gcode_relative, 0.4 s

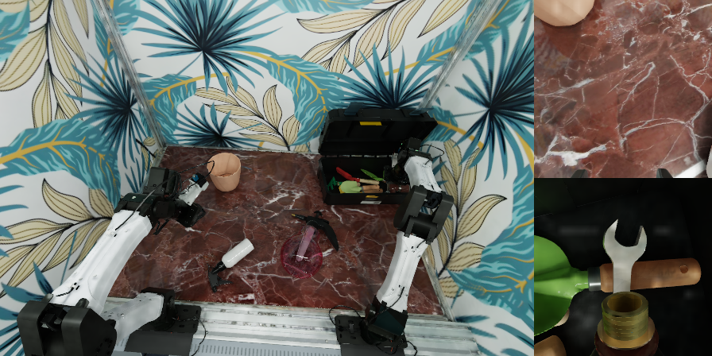R 543 -504 64, 34 -23 -91, -20 -96 17, 27. L 275 244 173, 48 -29 -83, -51 -86 1, 42. Camera -101 20 817, 64 1 -77, 6 -100 3

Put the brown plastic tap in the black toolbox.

T1 G91 G1 X0.0 Y0.3 Z-11.6 A0.3 B0.4 C0.0 S0.0
T2 G91 G1 X0.0 Y0.0 Z0.0 A0.0 B0.0 C0.0 S41.6
